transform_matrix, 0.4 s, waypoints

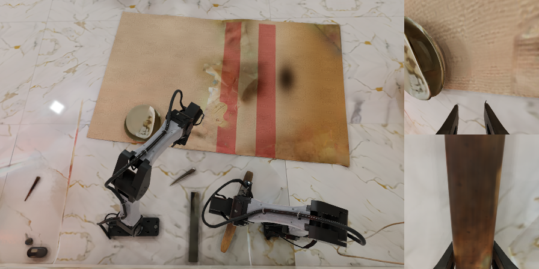R 61 -101 36, 7 -5 -100, -37 -93 2, 38. L 357 162 80, 19 34 -92, -30 -87 -39, 28. Camera -8 6 1112, 34 3 -94, 0 -100 -3
right matrix: 0.925 -0.373 0.072 0.061 -0.370 -0.928 -0.054 -0.101 0.087 0.023 -0.996 0.036; gripper: 0.038
left matrix: 0.933 -0.304 0.192 0.357 -0.354 -0.871 0.342 0.162 0.063 -0.387 -0.920 0.080; gripper: 0.028

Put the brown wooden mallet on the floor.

right matrix: 0.926 -0.372 0.072 0.061 -0.369 -0.928 -0.043 -0.099 0.083 0.013 -0.996 0.028; gripper: 0.000
left matrix: 0.952 -0.149 0.266 0.401 -0.249 -0.884 0.396 0.166 0.176 -0.444 -0.879 0.108
